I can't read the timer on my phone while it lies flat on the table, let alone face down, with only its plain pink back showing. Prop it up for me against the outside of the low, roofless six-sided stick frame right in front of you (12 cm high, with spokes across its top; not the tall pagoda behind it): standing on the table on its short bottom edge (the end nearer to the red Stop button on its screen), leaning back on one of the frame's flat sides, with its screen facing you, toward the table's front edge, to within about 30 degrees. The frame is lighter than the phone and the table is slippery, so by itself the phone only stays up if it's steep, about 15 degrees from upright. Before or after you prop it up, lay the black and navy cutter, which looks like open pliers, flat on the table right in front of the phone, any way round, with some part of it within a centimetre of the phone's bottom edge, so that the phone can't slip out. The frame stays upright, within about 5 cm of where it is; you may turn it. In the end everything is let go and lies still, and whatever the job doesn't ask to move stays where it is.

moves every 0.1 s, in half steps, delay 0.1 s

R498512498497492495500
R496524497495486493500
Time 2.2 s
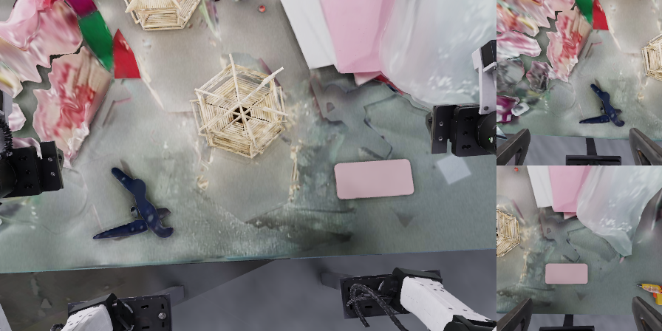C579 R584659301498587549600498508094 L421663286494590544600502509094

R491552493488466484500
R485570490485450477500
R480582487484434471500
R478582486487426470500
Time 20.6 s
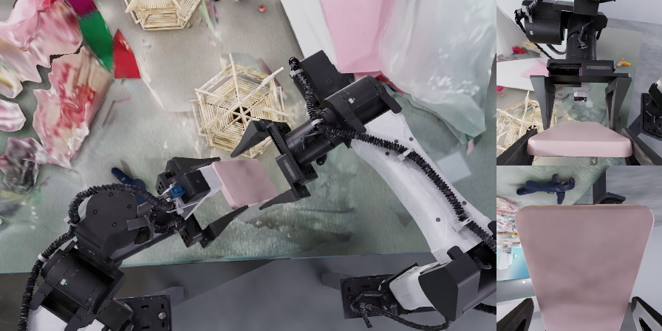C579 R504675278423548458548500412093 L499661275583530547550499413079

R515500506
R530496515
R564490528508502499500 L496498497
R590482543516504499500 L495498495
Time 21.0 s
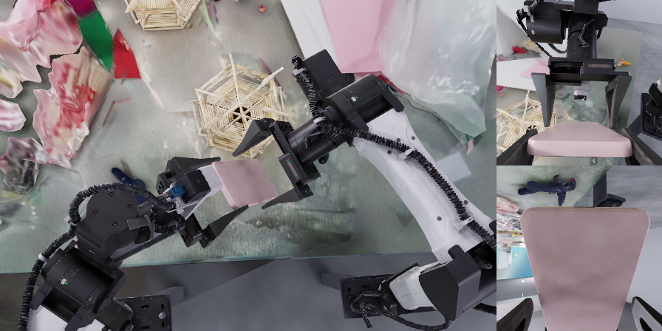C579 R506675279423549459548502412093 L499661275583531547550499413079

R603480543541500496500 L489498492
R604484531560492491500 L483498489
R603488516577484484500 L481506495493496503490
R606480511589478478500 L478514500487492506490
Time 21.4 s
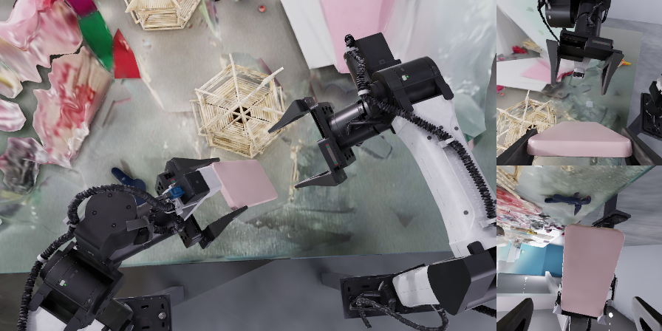C579 R520672287420554473544520412093 L498661275583531547550499413079

R607482513594474470500 L482534523470480513490
R608486519593472464500 L485544546456468519490
R612490524590470456500 L487552569447456526490
R613490526587468449500 L486558575444448532490
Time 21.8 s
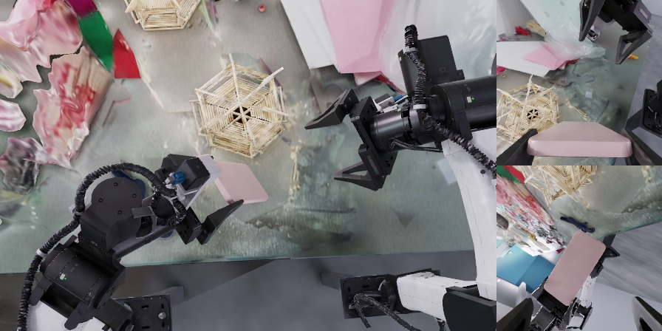C579 R535668289428569495554552433093 L496666279575543549558490419079

R617488529582466442500 L482566572446444536490
R621486529579464438500 L483568570447442540490
R625486530570462430500 L477570571452440545490
R627484528565462425500 L474574573456440550490
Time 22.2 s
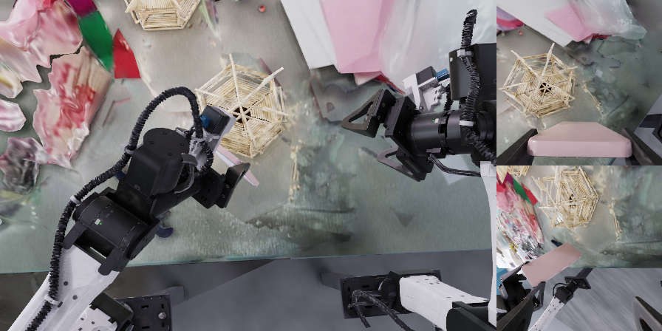C579 R550665293443581517573559465093 L497676293552568551579484441079

R629480529557462420500 L472578564462444549490
R631478529552464417500 L471580558468450548490
R631476529546468414500 L471580542476464537490
R631474529544472412500 L475576530483476528490
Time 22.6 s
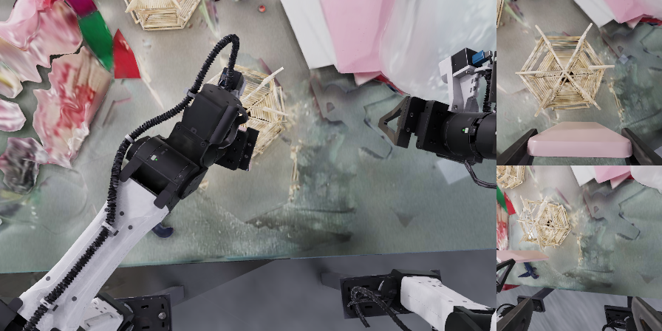C579 R567663297467588533592538492093 L497687305525585547593493464079

R611474530538478425500 L479558517489486518490
R594474531532484436500 L484542512494492513490
R566484529521492455500 L485528508496494510490
R547494526513496470500 L487520506497496508490
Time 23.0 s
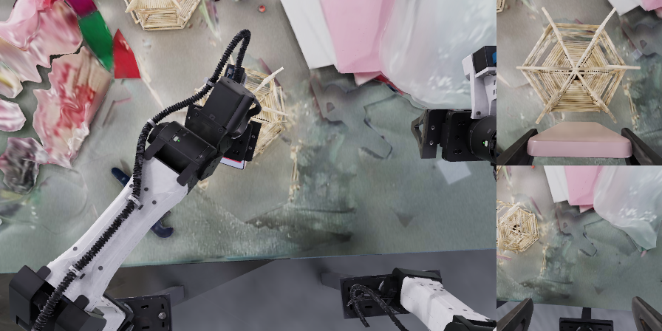C579 R579660298488588545599510507093 L496694308516588545595498470079

R535498522507500479500 L487520504497496508490
R529496519507502483500 L488522500496496510490
R528496517506504485500 L488522500496496510490
R528496517506504487500 L486522500494496509490
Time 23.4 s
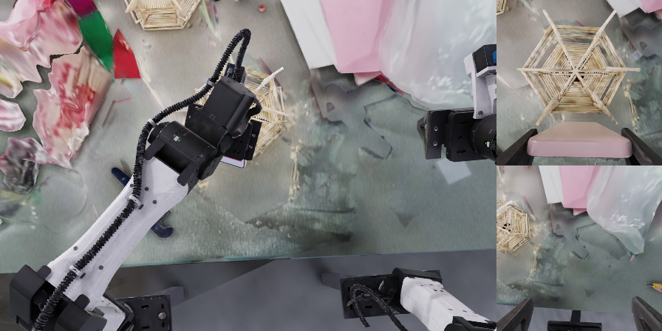C579 R581660299492588547599504510093 L496694309516588545596498470079

R522498514504504488500 L488520500495498507490
R515500510503504492500 L490514496495498505490
R507500507 L493508495
R503502505 L493504495
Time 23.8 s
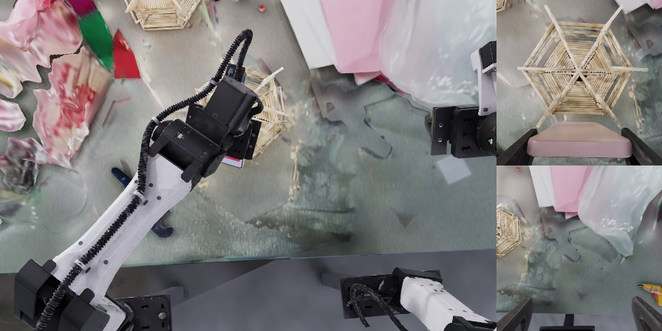C579 R584659300497587549600498509093 L495696309514588545596500471079

L495504495
L495504493
L495504493
L495504495
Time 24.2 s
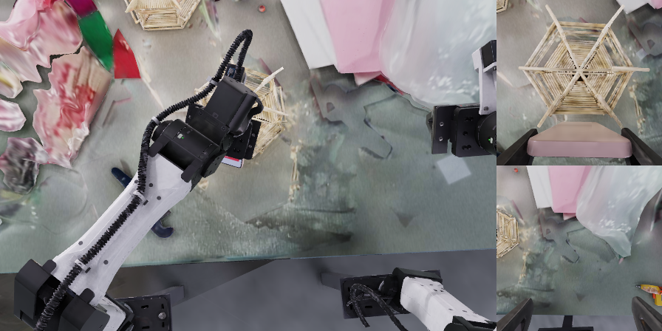C579 R585659301498587550600498508093 L495696309513589545596500472079

L497504495
L498502498
hold
hold
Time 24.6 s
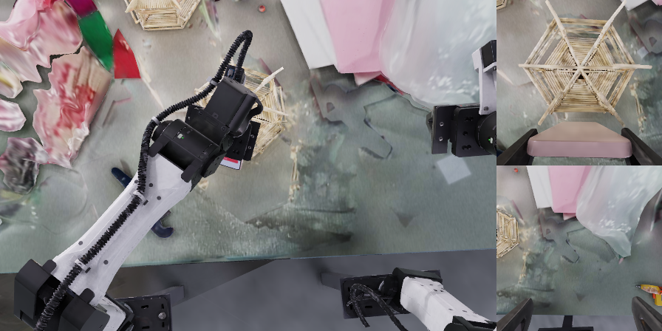C579 R585659301498587550600498508093 L495697309512589544596501472079

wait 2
L502502502
L501504504
L505510509
L508514511
L512518516
L513516520
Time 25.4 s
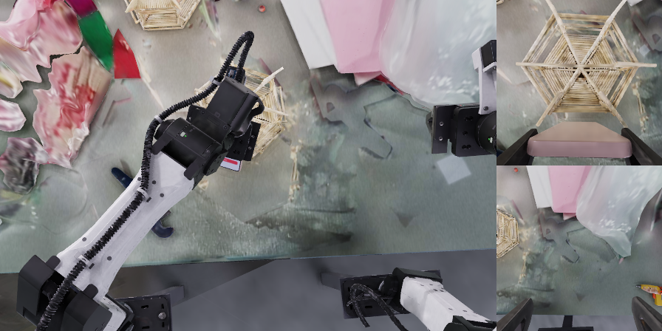C579 R585659301498587549600498508093 L495699309511590542596501472079

L513514522
L514512525505500495490
L513510522507500495490
L511510520507500495490
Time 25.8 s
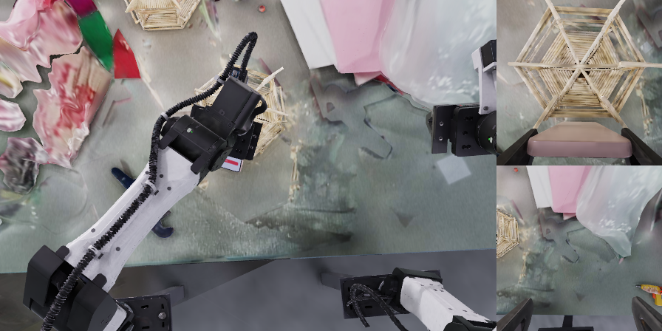C579 R585659301498587549600498508093 L495702310510591541596502472079

L510506516507500495490
L508504515507500495490
L508500515507500495490
L508498513505500495490
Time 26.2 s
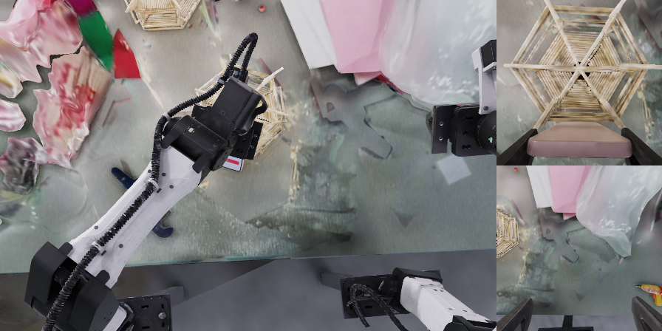C579 R585659301498587549600498508093 L496704310510591541596502472079

L508498513505500497490
L508498513505500497490
L508496511505502497490
L505494509
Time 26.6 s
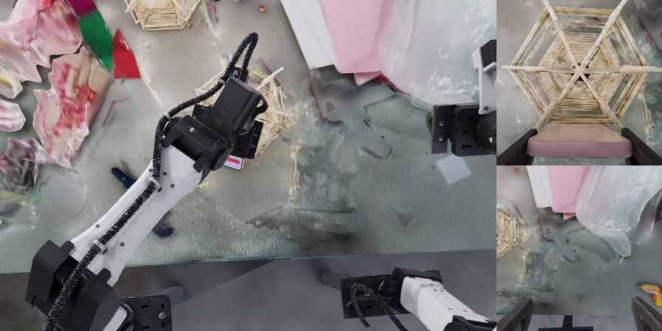C579 R585659301498587549600498508093 L496704311511590542596502472079

L503494507
L502496502
L502496502
L502496500
L502496500
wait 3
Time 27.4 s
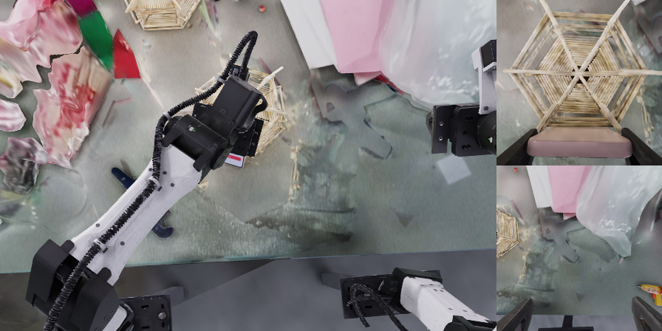C579 R585659301498587549600498508093 L496704312511590543596501472079

L502500500500500498516
L502500500500500498516
L502500500500500500514
L497504493
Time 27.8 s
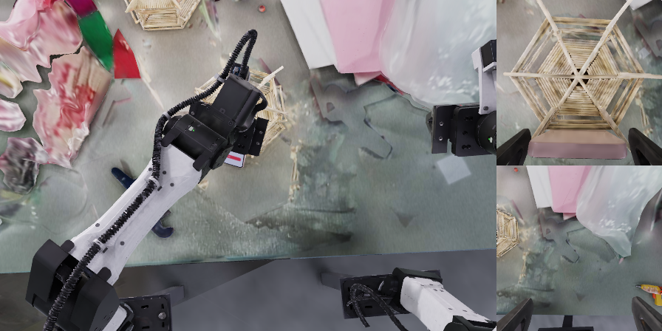C579 R585659301498587549600498508093 L497703313513589544596500472093

L495498483
L492492476
L486476459
L481462440
L458462422495494503500
L435472411493486503500
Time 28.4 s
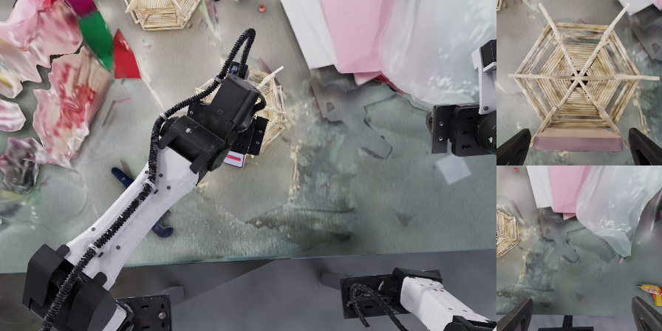C579 R585659301498587549600498508093 L496700312514588546596500472093

L406508406491472505489
L383534410491460507489
L368552416491450507486
L359550431495444505491
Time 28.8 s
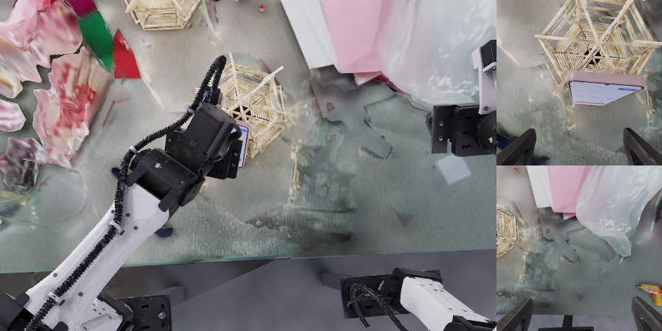C579 R585659301498587549600498508093 L484700299509588546598499481081

L361544442502442502487
L365542444506442503492
L369542443506444503488
L373544443506446503492
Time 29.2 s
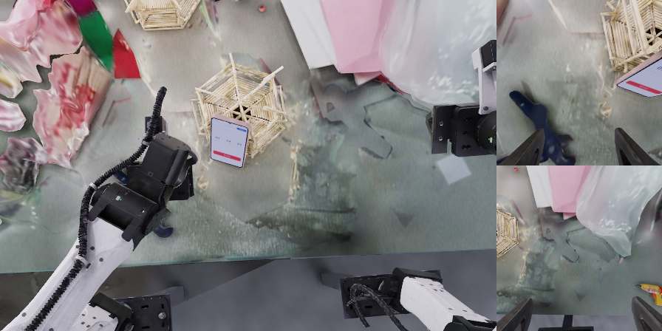C579 R585659301498587549600498508093 L463709290496589546600500508065

L394552453506454503492
L415562460504464503500
L451556476502476502500
L474546488502486502500
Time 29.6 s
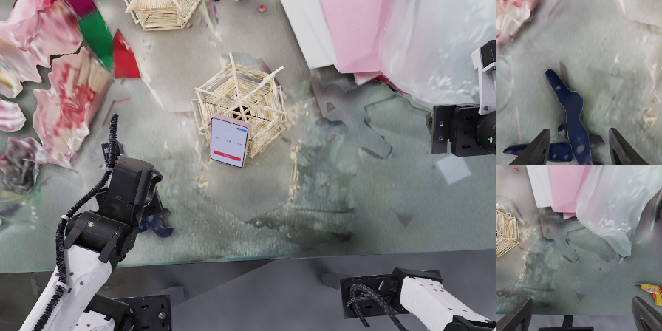C579 R585659301498587549600498508093 L447718283486588545596500529056

L490522496504492503500
L490512496502492502500
L489510492499492504500
L488510488497492506500
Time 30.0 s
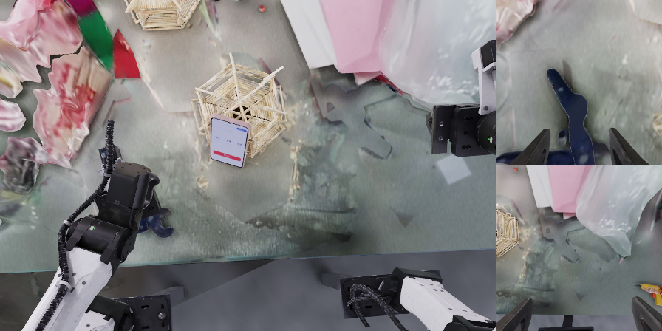C579 R585659301498587549600498508093 L446720283486587548595498530056

L486512484495492505500
L487514482493492505500
L491512482493494505500
L492510485493496503500
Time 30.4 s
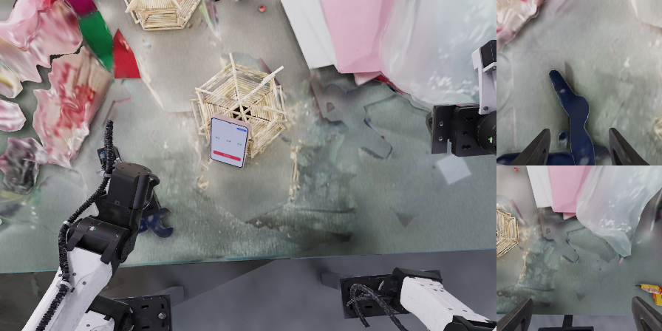C579 R585659301498587549600498508093 L445721283484586548594499533056

L494508487493498503500
L496508487493500503500
L498506489494502501500
L499506492
